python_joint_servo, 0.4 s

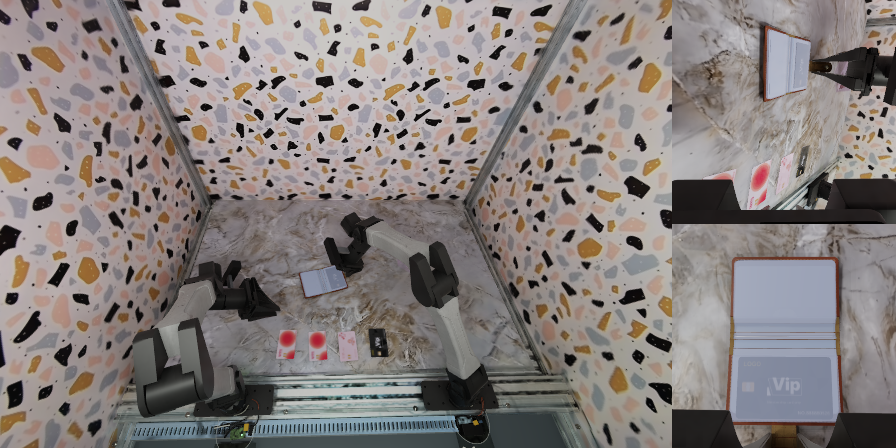R joints 32 135 112 -58 -27 -72, 385 -19 19, -13 46 -88, 96 26 0, 19. L joints 16 78 41 -48 56 -8, 201 209 114, 27 -79 -55, 20 -52 83, 22. Camera -133 61 883, 66 -4 -75, -3 -100 3
right.servo_j([0.557, 2.362, 1.948, -1.010, -0.474, -1.249])
right.gripper.move(0.019)
left.servo_j([0.271, 1.361, 0.719, -0.838, 0.981, -0.132])
left.gripper.move(0.022)

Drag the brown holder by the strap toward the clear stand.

right.servo_j([0.449, 2.526, 2.246, -1.360, -0.515, -1.670])
right.gripper.move(0.000)
